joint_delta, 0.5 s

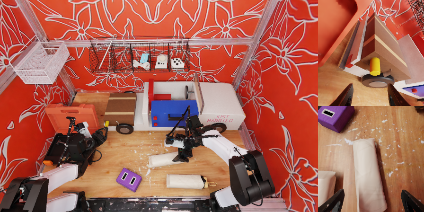R joints 18 84 51 -42 -37 -67, 238 -123 88, 0 62 -78, 100 0 0, 87. L joints -3 70 14 37 12 -43, 341 251 121, 91 -26 -31, 3 -71 70, 51. Camera -127 -54 874, 65 1 -76, 0 -100 -1

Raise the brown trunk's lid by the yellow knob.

R542552544438479440499 L502499507505503497499
